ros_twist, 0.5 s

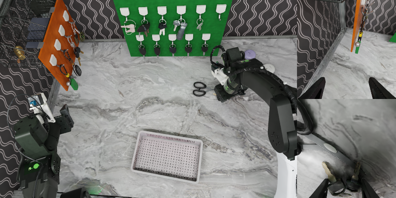R 445 -182 14, 15 8 -99, 48 -88 1, 49. L 279 399 217, 86 28 -44, 31 -95 0, 68. Camera -3 -1 868, 44 13 -89, 7 -99 -11

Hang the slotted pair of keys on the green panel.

right_twist: {linear: {x: 0.025, y: 0.015, z: 0.186}, angular: {x: -0.13, y: -0.47, z: 0.39}}
right_gripper: {position: 0.046}
left_twist: {linear: {x: 0.000, y: 0.000, z: 0.000}, angular: {x: 0.00, y: 0.00, z: 0.00}}
left_gripper: {position: 0.067}
